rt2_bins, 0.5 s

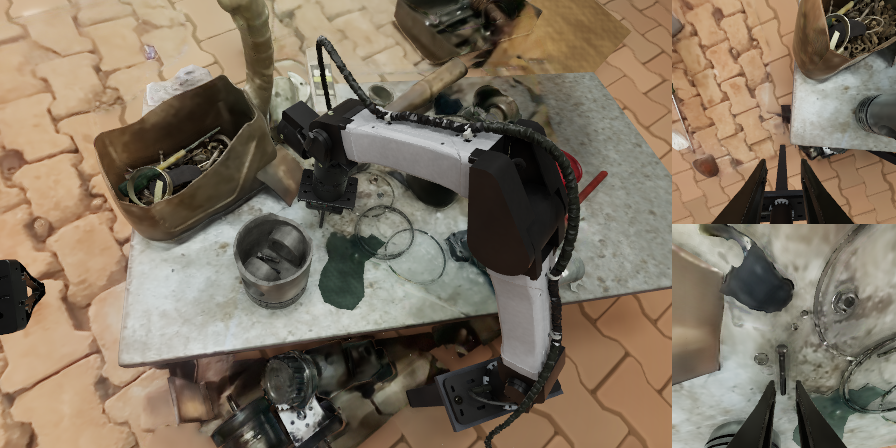R 384 -104 28, 6 -4 -100, -40 -92 2, 23. L 243 299 215, 41 -2 -91, -4 -100 0, 36. Camera 53 46 623, 43 -24 -87, -27 -96 13

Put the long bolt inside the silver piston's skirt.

0 129 128 118 128 128 128 193 128 128 128 128 128 128 155
